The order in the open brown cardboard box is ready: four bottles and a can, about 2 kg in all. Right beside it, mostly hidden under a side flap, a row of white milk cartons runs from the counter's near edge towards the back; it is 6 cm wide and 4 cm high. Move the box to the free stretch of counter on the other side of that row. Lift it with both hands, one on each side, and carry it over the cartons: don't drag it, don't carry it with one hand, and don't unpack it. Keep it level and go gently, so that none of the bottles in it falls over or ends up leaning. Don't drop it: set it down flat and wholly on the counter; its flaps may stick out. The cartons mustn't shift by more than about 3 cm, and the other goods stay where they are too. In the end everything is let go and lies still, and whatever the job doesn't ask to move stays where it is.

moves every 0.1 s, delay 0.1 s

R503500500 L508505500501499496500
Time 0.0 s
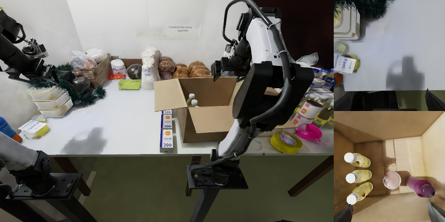C538 R564564387499589546600501500092 L380565376500589545600499502092

R505500500 L516510500502498493500
R511500500501499500500 L540523499505495482500
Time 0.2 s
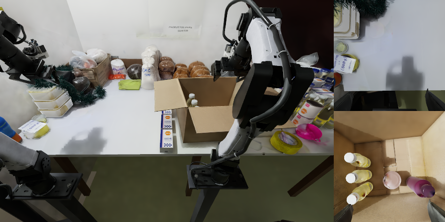C538 R564564387500589545600501500092 L381568376501589545600497504092

R518500501502498500500 L561531497508494472500
R523501501503497500495 L575536492508491464500
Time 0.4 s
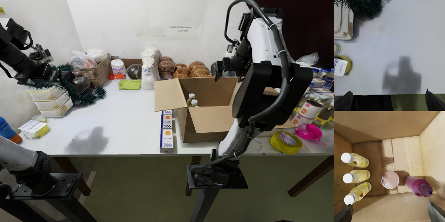C538 R568564386501589545600500498092 L389573377509586550599488504092

R524501503504495501495 L578537491507489460500
R525502503504494501495 L579537490504488458500
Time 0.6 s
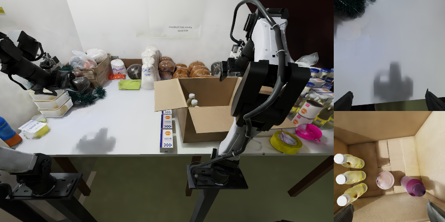C538 R573564386502588547600500497088 L402580378522579557595470504092

R524502503504493501500 L578538489502488458500
R524502504504492501500 L576539489500488458500
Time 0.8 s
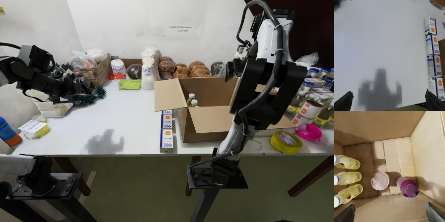C538 R578565386501588548600500497086 L416585377537568563587451503092

R524501504505492501500 L573540488498487459500
R525500505506492501495 L564538490496485462500
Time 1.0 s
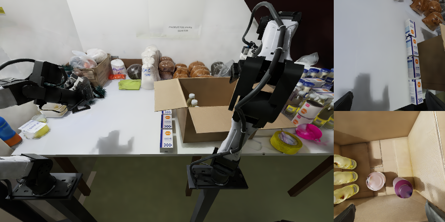C538 R583567385500588548600501498086 L431591376551555566573432499092

R525498506507492500495 L557537493495484465500
R525497506508493499495 L549533497495484469500
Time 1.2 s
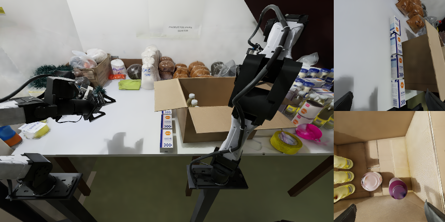C538 R588568385498587548600503499082 L444594374560541569557418499092

R526496507508493499500 L544534498494485473500
R526496506508493499500 L542530500495485476500
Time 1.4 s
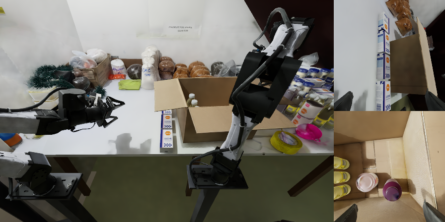C538 R593569385497587550600503501079 L454599374564530571542409501092

R526497507508493499500 L543526501497486477500
R526498508508493498495 L551523502498486477500
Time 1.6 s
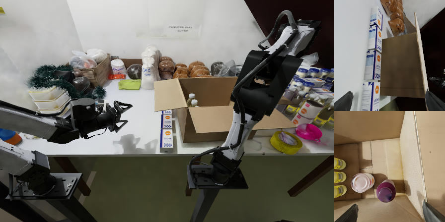C538 R598571385496586551600504502079 L464601373565520573528404501092

R526498508508494498495 L559521503499486478500
R524501507508494498495 L569511510500488481500
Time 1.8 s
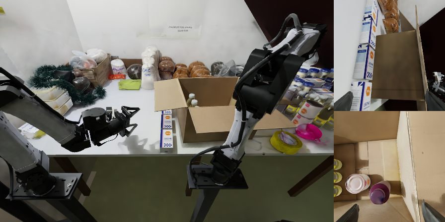C538 R602572386495585553600503503075 L474607372564513575518402503092

R523503507508494498500 L574498515501489482500
R517504507508495499500 L570491518501491487500
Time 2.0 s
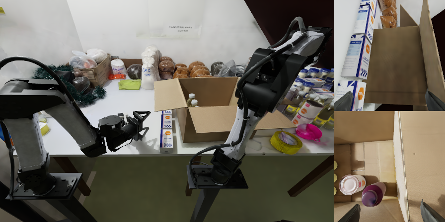C538 R607573386496584555600502505073 L488609374562508578509400503092

R512508506506495500500 L567488517501493491500
R506510505505496501500 L555488516501495495500
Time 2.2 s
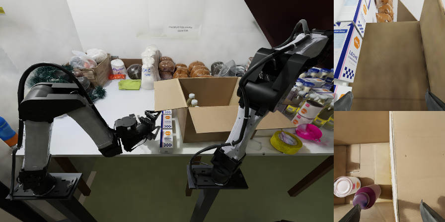C538 R610574387496582557600500506073 L499608376560504580504400502092

R503512505504496501500 L546489514501496497500
R500509504503497502500 L532492510501497498500
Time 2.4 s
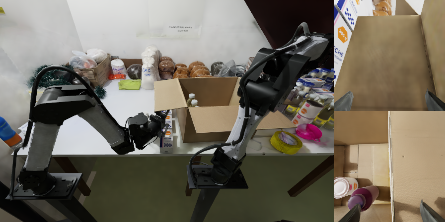C538 R611576387496581558600500507073 L507607379559504581503400502092

R498506503503497502500 L523493507
R499503503503498502500 L513496503
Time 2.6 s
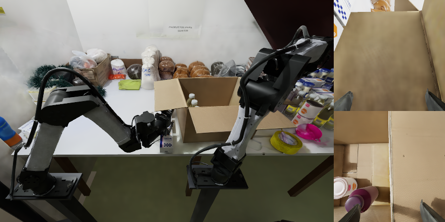C538 R611577388495581558600500508073 L511606380558503581502400502092

R499502502503499501500 L509497501
R499500502503499501500 L506498500
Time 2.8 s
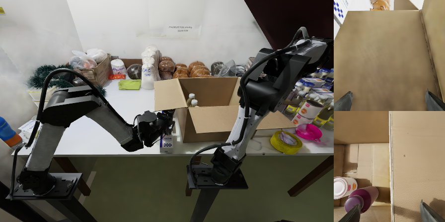C538 R611578388495581558600500508073 L512606381558503582502400502092

R498499501 L506498499
R498497502 L506498499
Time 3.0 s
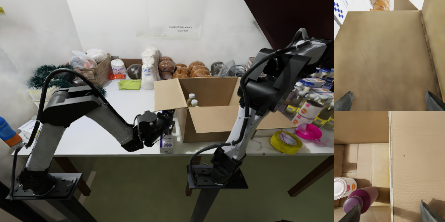C538 R611579388495581558600501508073 L512606381558503582502400502092

R498497502 L506498499
R499498501 L505499499
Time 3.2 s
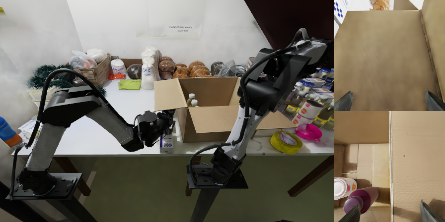C538 R611578388494580559600501509073 L512605381557502582502400502092

L503499500
hold
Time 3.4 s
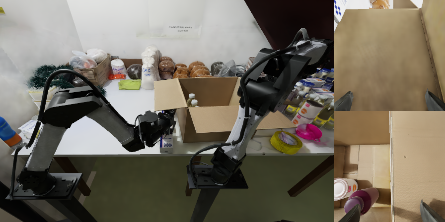C538 R611578388493580560600502509073 L513605381557502582501400502092

hold
hold
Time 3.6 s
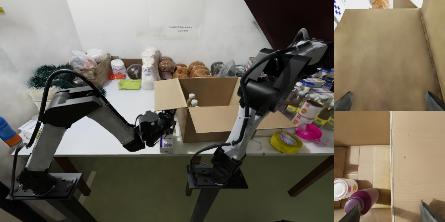C538 R611578388493580560600502509073 L513605381557502582501400501092

hold
R500507501499500500500 L502497503500501500500
R501514503498500500500 L503494506500502500500
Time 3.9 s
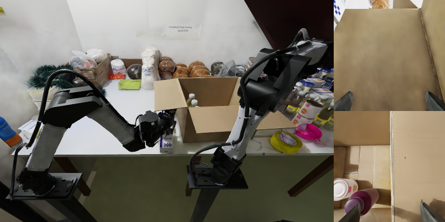C538 R611579388493579560600501509073 L513605381557502582502400502092

R500527501496501501500 L505488512500504500500
R501537499495501502500 L507483516500505499500
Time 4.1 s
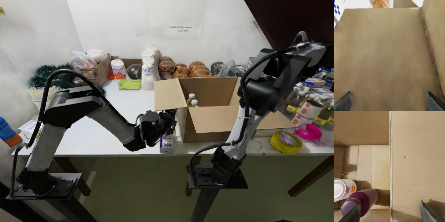C538 R612582389493579560600501509073 L514605381558504581503400502092

R499541497494502502500 L508477519501506498500
R498540494493502502500 L508473520501506497500
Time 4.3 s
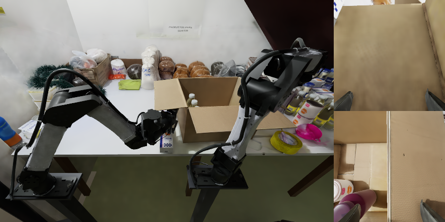C538 R612588389493580560600501509073 L516604384560505580504400503092

R497532493492502502482 L508473516501506497500
R497525493492502502482 L507473512501506496500
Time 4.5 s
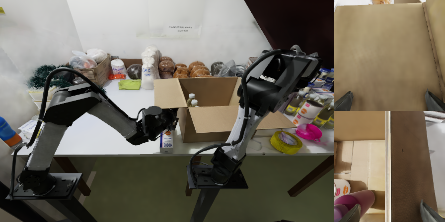C538 R612592389494580560600501509064 L517603386561506579505400503092

R496518494493502502460 L505475508502505496500
R494517494494501504464 L503476507502504496500
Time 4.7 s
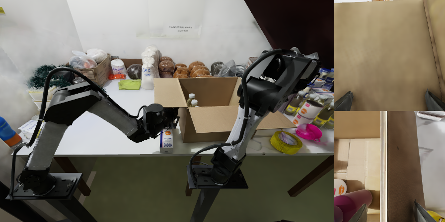C538 R615592389498580560600497508040 L519602387563506577505400503092

R489517494494501506460 L501477506502502496500
R491517495494501506475 L500478506502502496500
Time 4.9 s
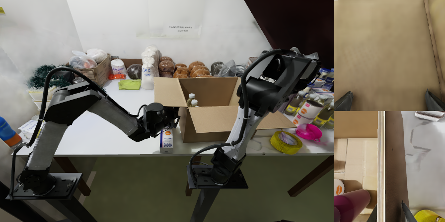C538 R612592389495580559600499509011 L519602388563506577506400504092

R496518495493502505490 L500478505502502496500
R497518495494504506491 L500478504502502496500
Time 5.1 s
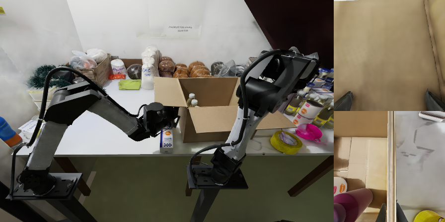C538 R612592389495581559599498511009 L519602388563506577505400504092

R497518495494504506491 L500478504502502496500
R497518495494504506491 L500478504502502496500
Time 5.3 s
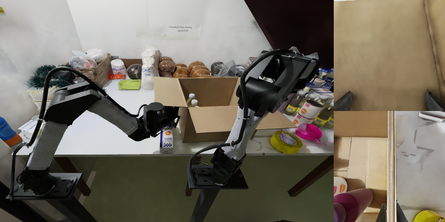C538 R612592389495581559599498511009 L519602388563506577506400504092

R497518495494504506491 L500479503502502496500
R497518495494504506491 L500480502502501496500
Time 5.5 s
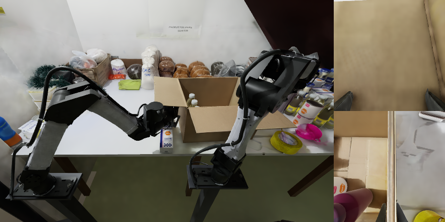C538 R612592389495581559599498511009 L519602389564506577505400504092

R495504499498503505491 L502479500502501496500
R493490503502502504491 L503479500502500496500
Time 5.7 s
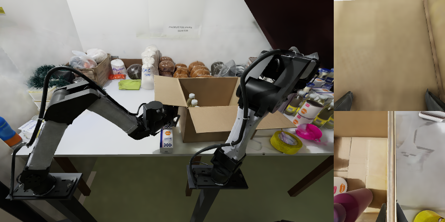C538 R612592389495581559599498511009 L519601389564506576505400504092

R494491503501502504491 L503480500502500496500
R494491503501502504491 L503480500502500496500
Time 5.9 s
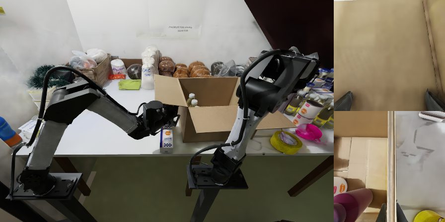C538 R612592389495581559599498511009 L519601389564506576505400504092

R495491504502502503491 L503481499502500496500
R495491504502502503491 L503481499502501496500
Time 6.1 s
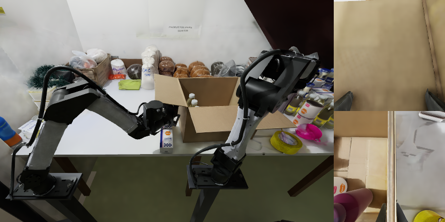C538 R612592389495581559599498511009 L519601389564506577505400504092

R494491504502502503491 L503481499502501496500
R494491503501502504491 L503481499502501496500
R495491504502502503491 L503481499502501496500
R495491504502501503491 L503481499502501496500
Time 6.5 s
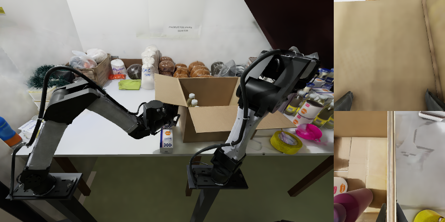C538 R612592388496581559600498510009 L519600389564506577505400504092

R495491504502501503491 L503484498502501497500
R495491505502500502491 L502487497501501497500
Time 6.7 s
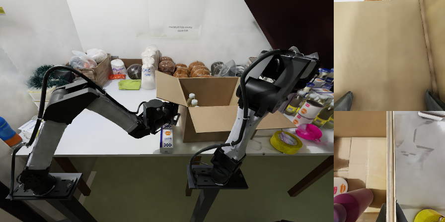C538 R612592388496581558600499508009 L519599390564505577504400503092

R495491505503499501491 L502490498
R496491505503499501491 L501492498
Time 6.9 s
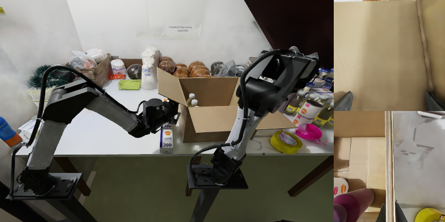C538 R612592388496581558600500508009 L519598390564504577503400503092

R496491505503499501491 L501494499
R496492506503499501491 L501496499
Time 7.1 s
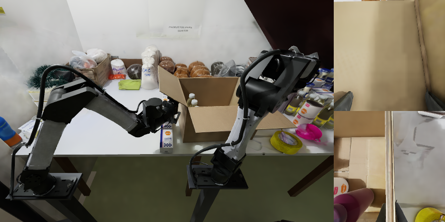C538 R612592388496582557600500507009 L519597390564504577503400502092

R497492506504499501491
R497493506504498501491
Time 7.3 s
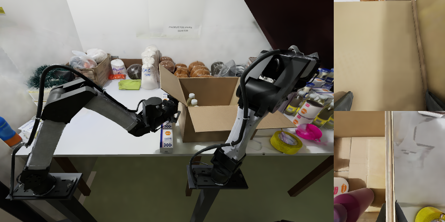C538 R612592388496582557600500507009 L519596390564503577502400502092

R489491508506496503491 L510487487502506497500
R482489511507493504491 L519474477503511494500
R478485512509491505491 L523459470505515491500
R474480514510489506491 L526443462507518489500
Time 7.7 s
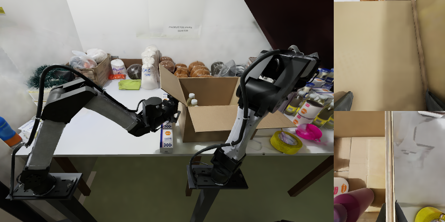C538 R612591388496582557600500507009 L519596390564503577502400503092

R474473514511489505491 L525433463508518489500
R474466516512488504491 L523425465509517489500
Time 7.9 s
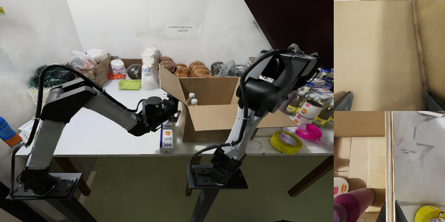C538 R611590388496583556600500507009 L519594390564503576500400503092

R474461519512488504491 L523421467509517489500
R474457521512488504491 L523419470509517489500
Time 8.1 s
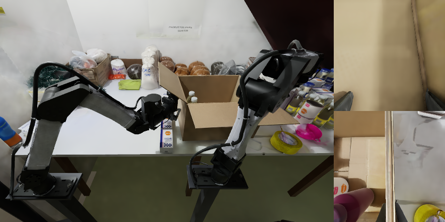C538 R611585388496582556600500508009 L518590390565502576500400503092

R474457524512488504491 L524419474509517490500
R472458526512488505491 L523420478509517490500
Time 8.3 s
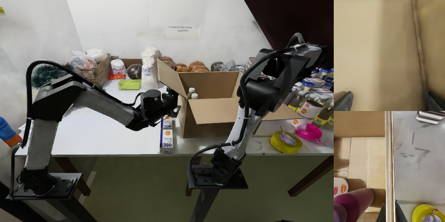C538 R611580389496582557600499508009 L518585390564502576500400503092

R472461527511488505492 L523424479509517491500
R471464526511488505492 L523427479509517491500
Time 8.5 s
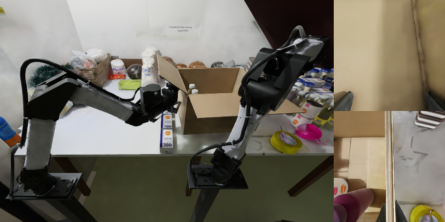C538 R611576391496582557600499509009 L518580392564502577500400503092

R471470523511488505492 L524434476509518491500
R471475520511488505492 L524440473509518491500
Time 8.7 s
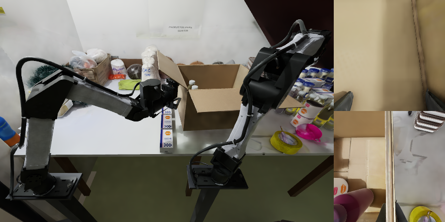C538 R611573393496582557600499508009 L518577394564502577500400502092

R471480517511488505492 L524445469508518491500
R472483515510488505492 L525448467508517491500
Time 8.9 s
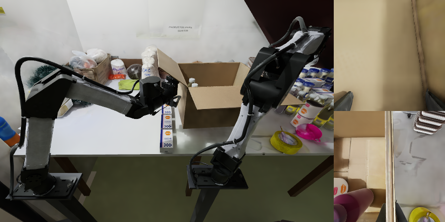C538 R610572394496582558600499508009 L518576395564502576500400502092

R472484514510488505492 L525449466508517491500
R472484514511488505492 L525450466508517491500
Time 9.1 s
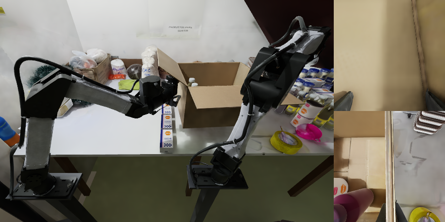C538 R610571394496582557600499508009 L518576395565502576500400502092

R472484514511488505492 L525450466508517491500
R472484514511488505492 L525450466508517491500
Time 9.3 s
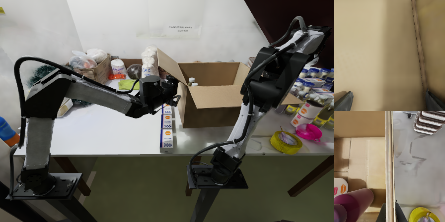C538 R610571394496582557600499508009 L518576395565502576500400502092

R472484514511488505492 L525450466508517490500
R472484514511488505492 L525450466508517490500
R467485514511488505492 L520451466508517491500
R462485514511488505492 L515452467508517491500
R449486514511487505492 L503453467508517491500
R437488512511487505492 L492456466508517491500
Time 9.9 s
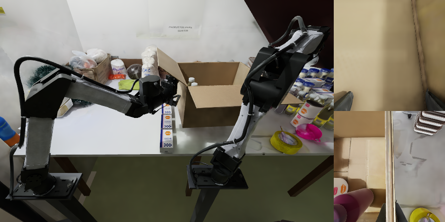C538 R609572396495582558600500509009 L516576396564502577501400502092

R423486507510488505492 L479458465508518491500
R416482503511489504492 L473458466509518490500
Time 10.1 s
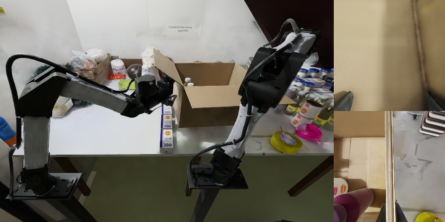C538 R602574397493581558599501510009 L509576397564503577502400502092

R412481501511489504492 L469459467509519490500
R410484499509489505492 L469462468509519490500
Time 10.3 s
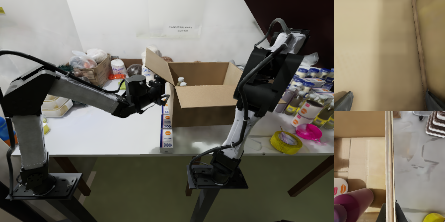C538 R592572397494581559600500510009 L499576397563501577501400501092

R411487499508489506492 L470464468508520491500
R412490498508489506492 L471467468507520492500
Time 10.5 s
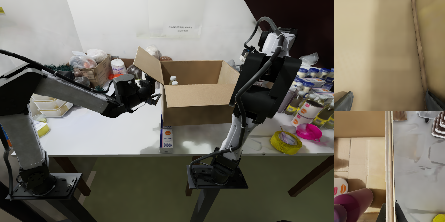C538 R582571397495581559600499509009 L489575398563501578500400500092

R413492497507489506492 L472469468507521493500
R414491496507490506492 L473470468507521493500
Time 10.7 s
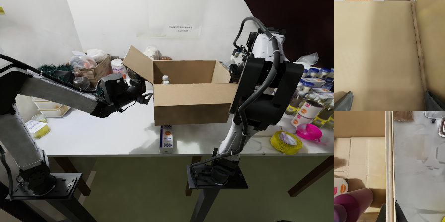C538 R571571397495581559600499508009 L479575398562501578501400501092

R416490496507491506492 L474471468508522493500
R417491497506491505492 L475473468508522494500
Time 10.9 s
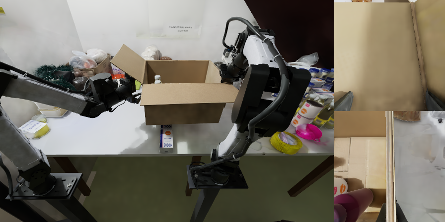C538 R561571396496581559600499507009 L468574399562501579500400501092

R419492497506492505492 L477475468507523495500
R421494498506493505492 L478477468507523496500
